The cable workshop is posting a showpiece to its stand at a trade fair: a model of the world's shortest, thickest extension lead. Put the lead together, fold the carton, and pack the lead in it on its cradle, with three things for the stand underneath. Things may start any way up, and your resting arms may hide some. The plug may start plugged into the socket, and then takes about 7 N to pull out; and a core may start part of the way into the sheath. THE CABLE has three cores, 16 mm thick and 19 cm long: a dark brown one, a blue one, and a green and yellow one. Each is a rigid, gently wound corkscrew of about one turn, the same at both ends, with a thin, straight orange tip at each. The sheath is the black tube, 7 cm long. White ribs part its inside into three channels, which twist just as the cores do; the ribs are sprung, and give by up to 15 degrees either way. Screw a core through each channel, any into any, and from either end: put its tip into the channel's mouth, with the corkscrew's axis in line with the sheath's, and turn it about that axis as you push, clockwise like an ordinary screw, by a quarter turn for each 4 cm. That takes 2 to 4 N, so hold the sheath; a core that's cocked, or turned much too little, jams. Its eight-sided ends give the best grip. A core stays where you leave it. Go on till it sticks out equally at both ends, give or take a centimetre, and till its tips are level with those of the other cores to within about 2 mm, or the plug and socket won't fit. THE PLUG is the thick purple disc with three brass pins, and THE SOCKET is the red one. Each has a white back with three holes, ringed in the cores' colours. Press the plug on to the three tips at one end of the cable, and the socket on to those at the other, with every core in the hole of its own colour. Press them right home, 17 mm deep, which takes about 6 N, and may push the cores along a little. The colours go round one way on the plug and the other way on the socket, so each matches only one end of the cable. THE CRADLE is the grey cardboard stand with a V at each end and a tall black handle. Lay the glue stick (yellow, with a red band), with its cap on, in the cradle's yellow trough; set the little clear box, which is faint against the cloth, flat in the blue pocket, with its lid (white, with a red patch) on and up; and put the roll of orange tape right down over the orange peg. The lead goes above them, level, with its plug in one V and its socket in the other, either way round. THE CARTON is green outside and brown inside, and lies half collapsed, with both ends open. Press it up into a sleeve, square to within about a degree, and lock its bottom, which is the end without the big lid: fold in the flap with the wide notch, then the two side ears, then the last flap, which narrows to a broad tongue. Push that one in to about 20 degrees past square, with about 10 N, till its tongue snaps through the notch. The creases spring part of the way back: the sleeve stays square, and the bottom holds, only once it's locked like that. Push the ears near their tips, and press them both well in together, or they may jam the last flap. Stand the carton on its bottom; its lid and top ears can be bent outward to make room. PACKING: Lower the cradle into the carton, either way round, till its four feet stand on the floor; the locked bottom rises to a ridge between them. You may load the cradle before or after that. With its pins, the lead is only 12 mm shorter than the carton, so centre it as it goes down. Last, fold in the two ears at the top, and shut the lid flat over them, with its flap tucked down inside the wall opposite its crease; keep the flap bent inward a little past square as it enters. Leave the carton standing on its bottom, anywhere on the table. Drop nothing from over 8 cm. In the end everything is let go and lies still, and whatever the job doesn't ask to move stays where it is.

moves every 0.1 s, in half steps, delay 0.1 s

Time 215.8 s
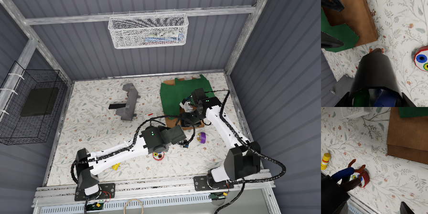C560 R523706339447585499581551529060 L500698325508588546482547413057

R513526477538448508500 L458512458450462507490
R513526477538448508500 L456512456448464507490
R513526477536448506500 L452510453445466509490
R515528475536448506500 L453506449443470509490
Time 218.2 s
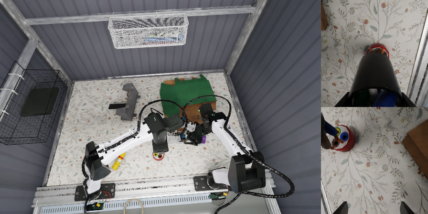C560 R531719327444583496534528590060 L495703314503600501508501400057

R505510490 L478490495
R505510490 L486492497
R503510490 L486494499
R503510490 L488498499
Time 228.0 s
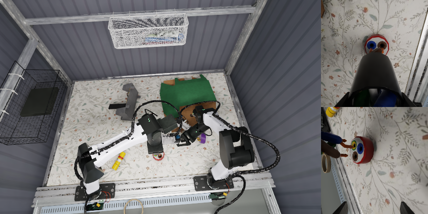C560 R521725322431564466541573555060 L490703313503600502510501400057

R468484498469512512500 L512520505496504504490
R470484498473510511500 L514522505496504504490
R472486499474510509500 L514520505496504504490
R474488497476508509500 L514518505
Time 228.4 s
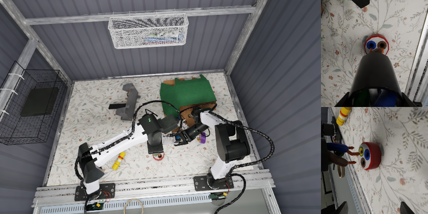C560 R517725322426556462540581542060 L490705313502600501509500400057

R478490499480508507500 L512510505
R482488499486504505500 L512506505
R486488499490502503500 L512506505
R490492497496500502500 L510506505
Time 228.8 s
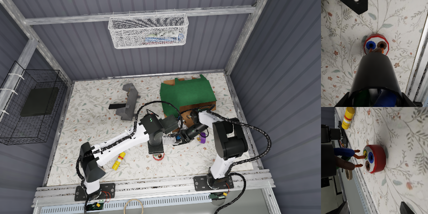C560 R516725321424552461540585535060 L490705313501600500509500400057

R496494496 L508508504500502500490
R496494496 L508508504
R496494496 L508508504
R496494496 L508508504
R496494496 L508508504
R496494496 L508508504
R496494496 L508508504
R496496498 L508506502
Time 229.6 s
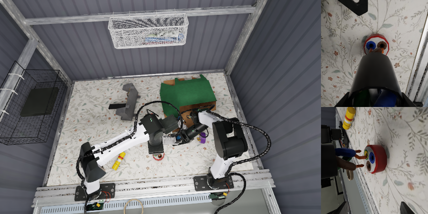C560 R516725321424551460539585534060 L490706313501600500508500400057

R498496500 L506502502
L504498502
L502496500
L502496500
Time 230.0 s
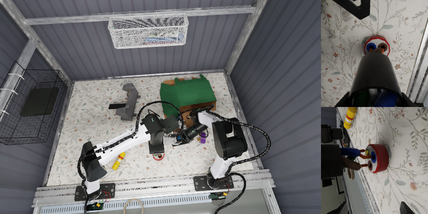C560 R515725320424551460539586533060 L491707314501600500508500400057

L502496500
L502496500
L502496500
L502496500
L502496500
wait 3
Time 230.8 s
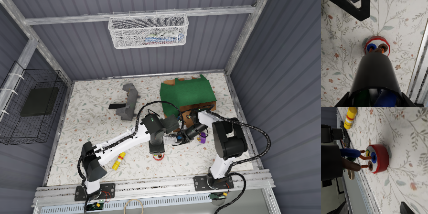C560 R515724321424551460539586534060 L491706314501600500508500400057

hold
L500498498500500492490
L500498498501500486490
L494498496499500482490
L490492493501500478490
L490486491501500482490
L496488492501502486490
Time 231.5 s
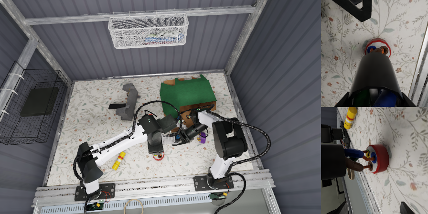C560 R515724321424551460539586534060 L490708314507600501509500400057

L500492494500502492490
L498498494500502496490
L494496494
L494496492
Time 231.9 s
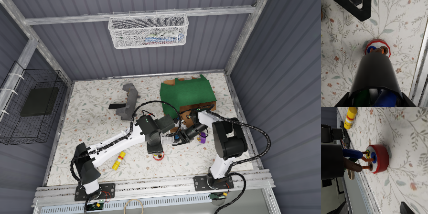C560 R515724321424551460539586534060 L491707314508600501508500400057

L494496492
L494496492
L494496492
L494496492
L494494494
L496492496
L498492496
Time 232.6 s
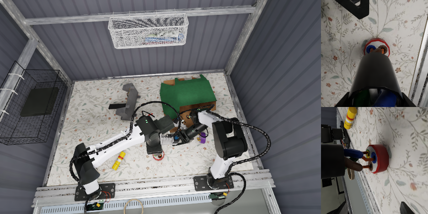C560 R515724321424551460539586534060 L490708314509600501508500400057

L500494498
L500496498
L500496498
L500496498
L500496498
L500496498
L500496498
L500496498
hold
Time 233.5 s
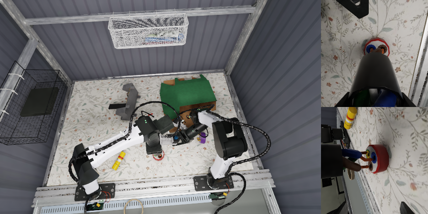C560 R515724321424551460539586534060 L490707313509600501508500400057

hold
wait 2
L502504500
L502506500
L502508500
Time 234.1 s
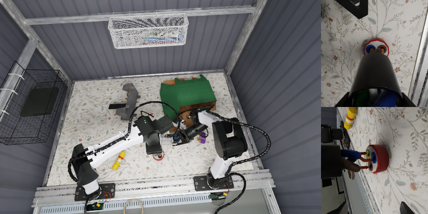C560 R515724321424551460539586534060 L490707313509600501508500400057

L502508500
L502506502
L502506502
L502508502
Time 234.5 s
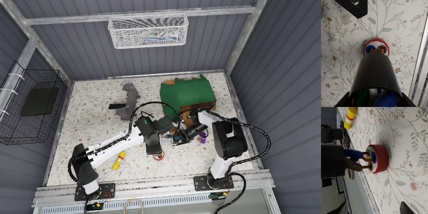C560 R515724321424551460539586534060 L490708313509600501508500400057

L500510502500498502490
L498508502
L494508504500494502490
L492510502500496504490
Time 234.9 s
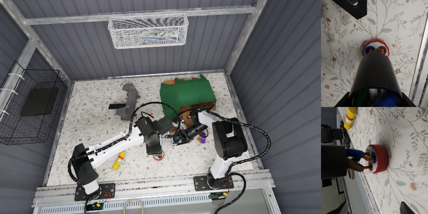C560 R515724321424551460539586534060 L490709313510600500508500400057

L490510501500500504490
L492510500500504504490
L492512498500506506490
L494514498498502506490
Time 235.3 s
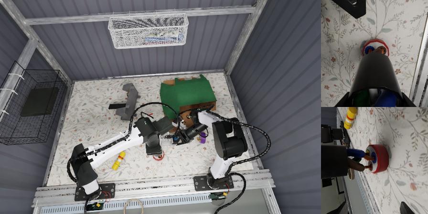C560 R515724321424551460539586534060 L490709313510599501506500400057

L494516500498498508490
L490520501498494508490
L486522503497490510490
L484526501495494510490
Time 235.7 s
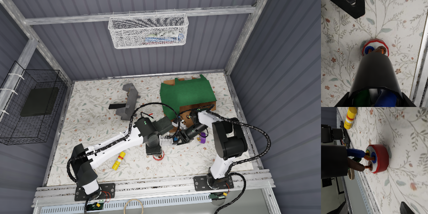C560 R515724321424551460539586534060 L490709313510599501507500400057

L480530499495498512490
L480530499495500512490
L482530499495498514490
L488522501497498512490
